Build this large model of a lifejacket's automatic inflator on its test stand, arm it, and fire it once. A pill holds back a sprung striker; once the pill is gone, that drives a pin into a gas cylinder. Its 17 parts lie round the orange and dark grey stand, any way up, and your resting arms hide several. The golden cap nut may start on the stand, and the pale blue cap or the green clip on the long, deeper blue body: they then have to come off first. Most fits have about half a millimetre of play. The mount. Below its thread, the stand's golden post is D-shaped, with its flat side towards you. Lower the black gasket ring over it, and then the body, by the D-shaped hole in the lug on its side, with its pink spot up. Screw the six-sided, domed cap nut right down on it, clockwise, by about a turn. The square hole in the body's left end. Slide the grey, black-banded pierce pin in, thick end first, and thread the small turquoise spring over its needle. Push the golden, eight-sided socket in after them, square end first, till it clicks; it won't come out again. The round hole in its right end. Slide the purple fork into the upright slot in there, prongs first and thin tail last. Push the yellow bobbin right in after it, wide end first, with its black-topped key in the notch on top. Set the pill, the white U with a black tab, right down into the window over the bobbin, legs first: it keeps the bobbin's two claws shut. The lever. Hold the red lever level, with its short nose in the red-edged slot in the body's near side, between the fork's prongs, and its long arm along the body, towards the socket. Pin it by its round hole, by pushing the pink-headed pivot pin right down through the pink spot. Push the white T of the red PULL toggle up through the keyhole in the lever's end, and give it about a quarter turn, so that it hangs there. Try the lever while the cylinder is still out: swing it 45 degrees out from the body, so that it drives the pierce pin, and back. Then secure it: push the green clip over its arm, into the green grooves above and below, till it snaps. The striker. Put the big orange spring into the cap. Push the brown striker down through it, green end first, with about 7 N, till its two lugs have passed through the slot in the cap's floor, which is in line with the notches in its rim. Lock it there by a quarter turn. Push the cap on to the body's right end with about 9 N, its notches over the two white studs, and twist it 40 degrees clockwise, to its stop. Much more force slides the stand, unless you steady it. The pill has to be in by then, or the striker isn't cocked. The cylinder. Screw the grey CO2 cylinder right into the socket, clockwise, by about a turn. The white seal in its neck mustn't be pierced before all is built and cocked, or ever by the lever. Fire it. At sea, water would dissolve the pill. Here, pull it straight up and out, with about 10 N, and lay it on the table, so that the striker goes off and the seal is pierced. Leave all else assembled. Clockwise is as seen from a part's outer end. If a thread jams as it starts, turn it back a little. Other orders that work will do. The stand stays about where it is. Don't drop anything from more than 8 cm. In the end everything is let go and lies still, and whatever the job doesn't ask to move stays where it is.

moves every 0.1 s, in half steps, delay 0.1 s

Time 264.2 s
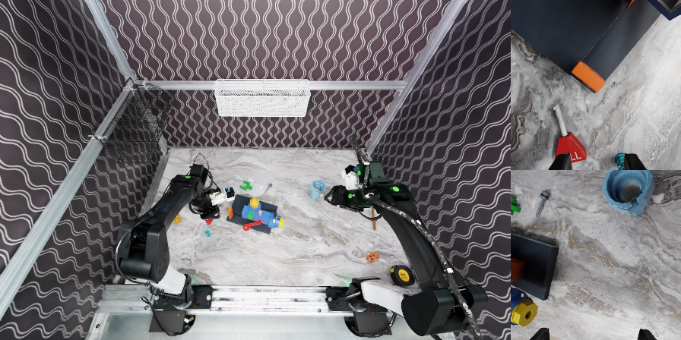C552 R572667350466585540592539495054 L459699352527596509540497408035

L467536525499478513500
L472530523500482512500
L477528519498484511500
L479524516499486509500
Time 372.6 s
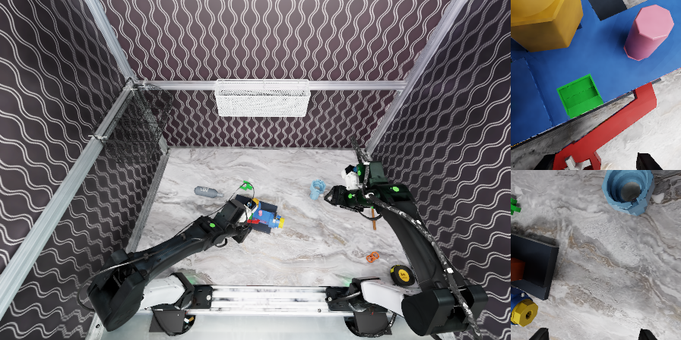C552 R572667350466585540592539495055 L491698336536583543574503432051

L522496474499494497500
L522496478498494496500
L514496488498496496500
L511496493
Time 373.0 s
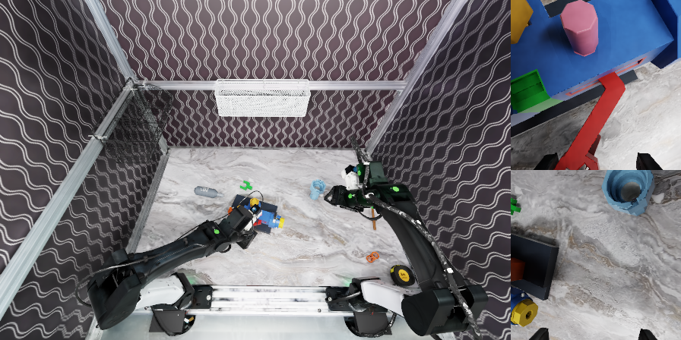C552 R572667350466585540592539495055 L494698332537583543574502433051

L512496495
L516496493
L517496494
L519496495
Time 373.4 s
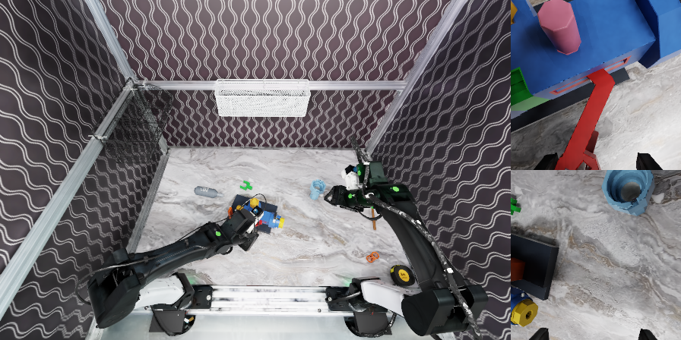C552 R572667350466585540592539495055 L496698331537583543574502433051

L517494498
L514490504
L509488508
L509488508
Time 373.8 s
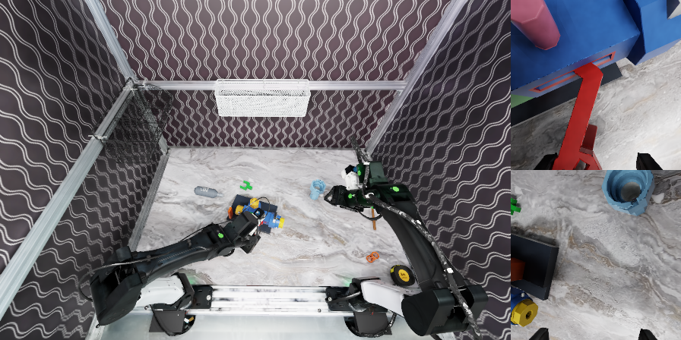C552 R572667350466585540592539495055 L497699329536583542574501433051

L509488508
L509488508
L506490506
L502496504
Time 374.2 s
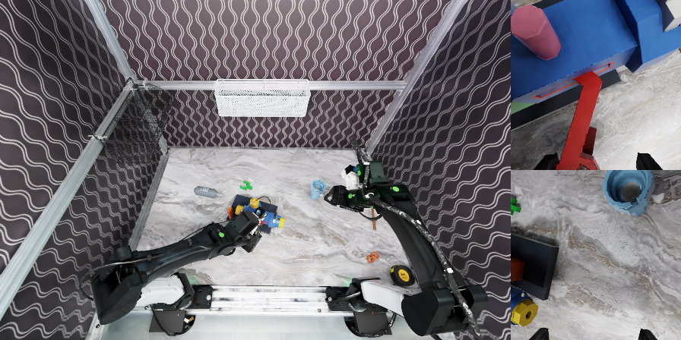C552 R572667350466585540592539495055 L498698330537582543575501434051

hold
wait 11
L482500510500498500491
L465500521502498501491
L455500529502500501489
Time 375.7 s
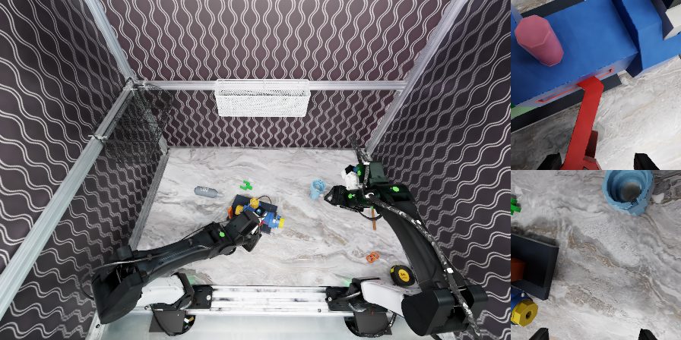C552 R572667350466585540592539495055 L497698332536582544576502435043

L451500532500502500494
L459504527500508500500
L469508521497510501500
L477508515497510501500
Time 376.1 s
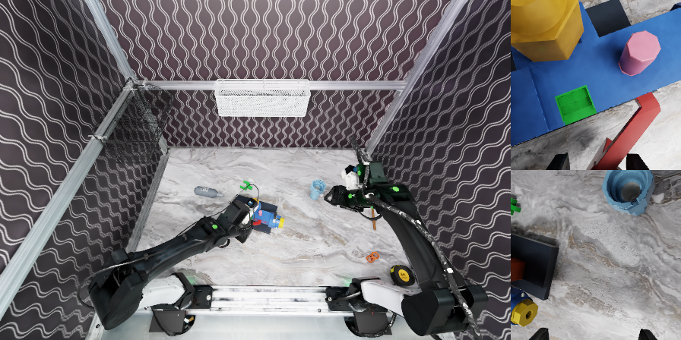C552 R572667350466585540592539495055 L490697339534582546578502438038

L490508506497510501500
L494508506498510499500
L498506508498508499500
L496504514500506500500
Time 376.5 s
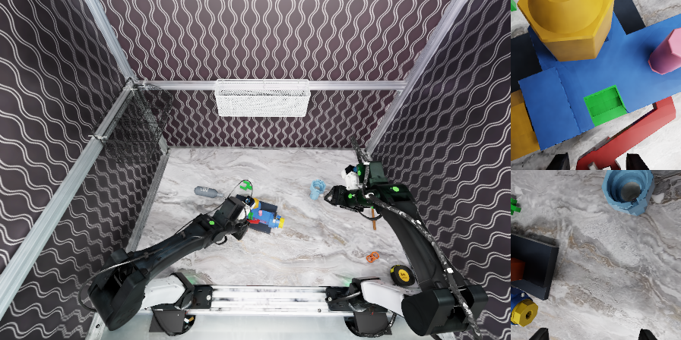C552 R572667350466585540592539495055 L488697341534583545577503436038

L498500515
L501496519502506497500
L500494521502504497500
L500496516502504497500
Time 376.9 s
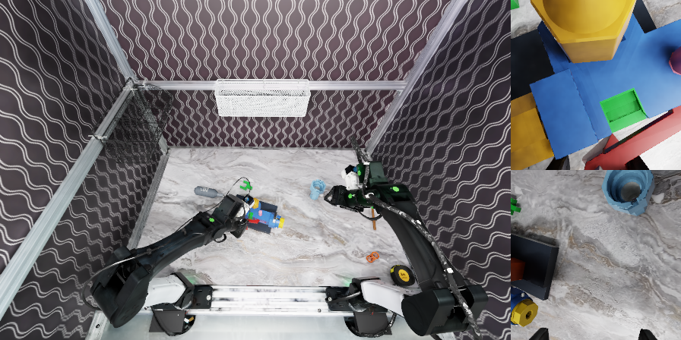C552 R572667350466585540592539495055 L487698343533584544577503436038

L504496509502504497500
L506494506503506495500
L506494506503504495500
L506494506503504495500
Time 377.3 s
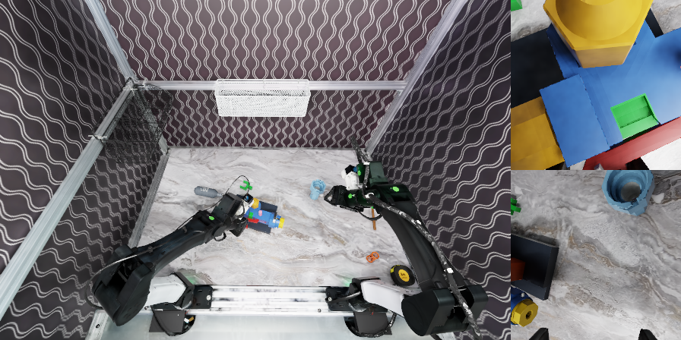C552 R572667350466585540592539495055 L486698344533584544576503436038

L504494505503504495500
L504496505
L504496505
L504496505
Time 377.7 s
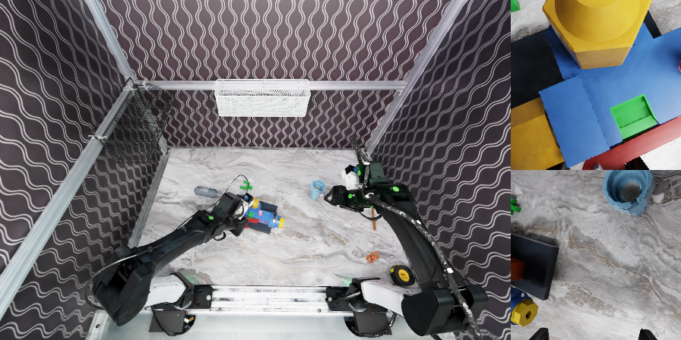C552 R572667350466585540592539495055 L486698344535584543576502435038

L504496505
L504496505
L504496505
L504496505
L504496505
L504496505
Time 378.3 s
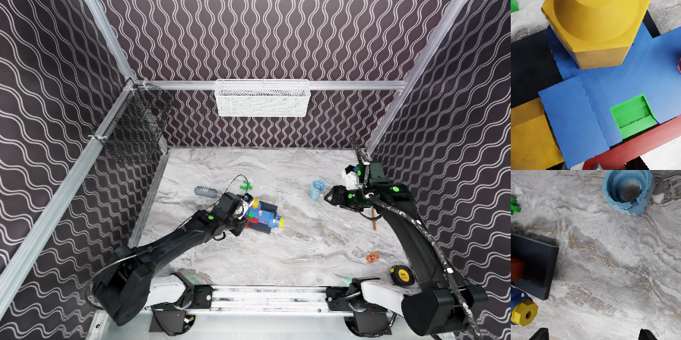C552 R572667350466585540592539495055 L486698344535583543575502434038

L502496504
L502494504
L502494504
L502494504
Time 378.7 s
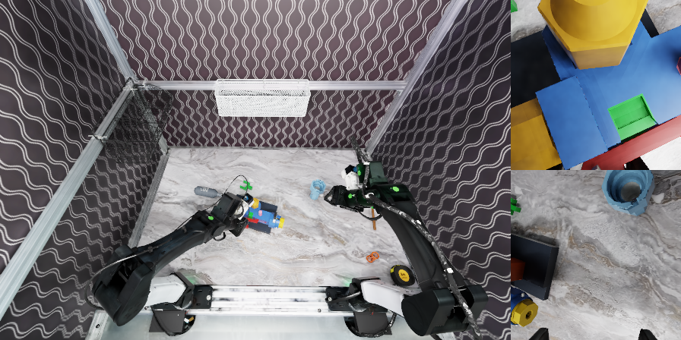C552 R572667350466585540592539495055 L487699344535583543575502434038

L502494504
L502494504
L502494504
L502494504
L502494504
L502494504
L502494504
L502494504
L502494504
L502494504
L502494504
L502494504
L502496504
L502496504
L502496504
L502496504
L503496502
L502496504
L501496503
L501496503
L503496502
R477514515507488500500 L488474493
R454528526513478501500 L475452483
R456530528513478501500 L473454482
R446536536518474501500 L456470488487488502507
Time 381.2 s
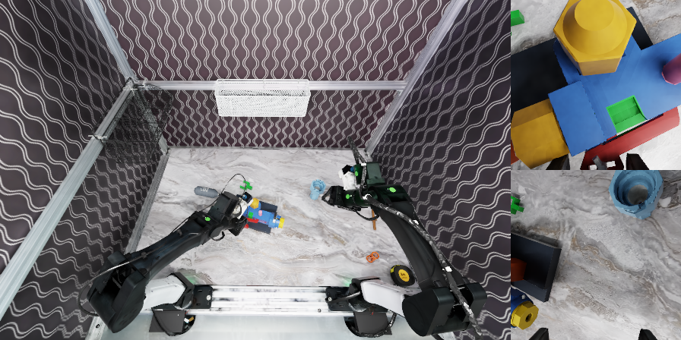C552 R568670351464584540592539501055 L487689346541576550576503435038

R442534547526470504500 L433510479468478507507
R440530546526470504500 L425544465455478513500
R436532550528468503494 L419550457449476512507
R431528555533466503494 L418544454447474508507
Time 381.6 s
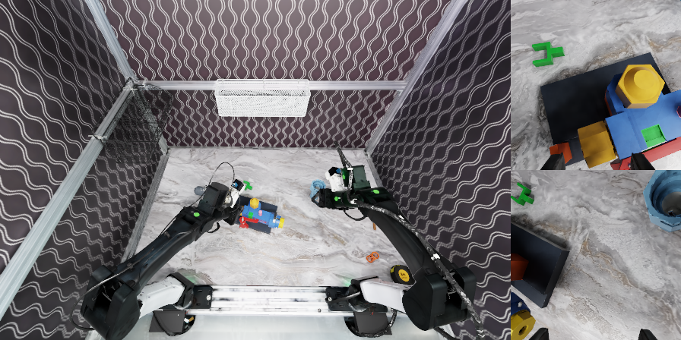C552 R561676356459581541591539514055 L481682351539573556582501442045

R437524549530470504500 L422542454448476506500
R436526550530468504500 L423542453446476505508
R431526555532466505500 L425544449443476502508
R437524549532468505500 L434546447443476502500
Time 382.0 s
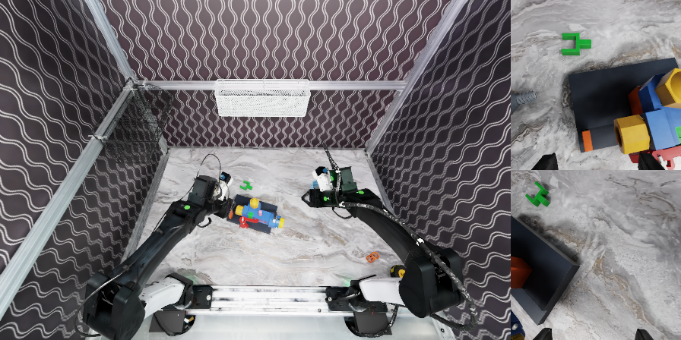C552 R551682363451576544587537533051 L470677355533575557589494455057

R430528547532466505495 L434548447442476501508
R428526548534464506495 L436552446438476499508
R430522547532466505500 L439554446438476499500
R429526546532464505500 L437552445439474497500
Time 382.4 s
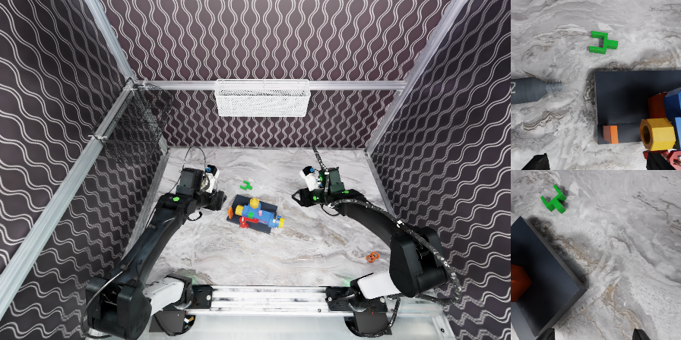C552 R542689370444571543580534549048 L460674359528578556594488469064

R427526545535462504500 L441550442437474493500
R431520543534464506500 L447550441440476492500
R426516547535464507494 L450548443438476491500
R422508554539462509494 L455548439437476489500
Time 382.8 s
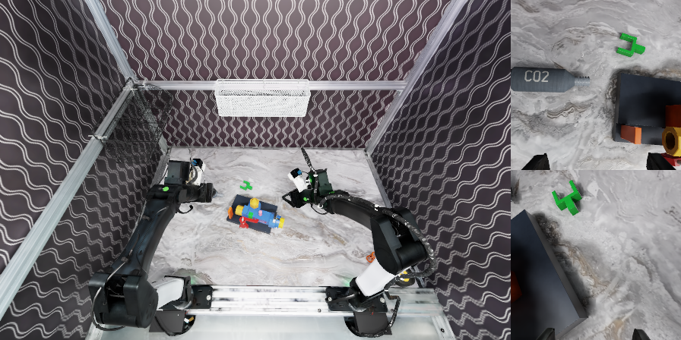C552 R534698374437567540572529563046 L451671361524581554597483483064

R425500553539464509500 L459548439440478488500
R423502552539464509500 L478554431443486490500
R421504551541462510500 L498560425448494490500
R426504547537464508500 L508562423449498491500
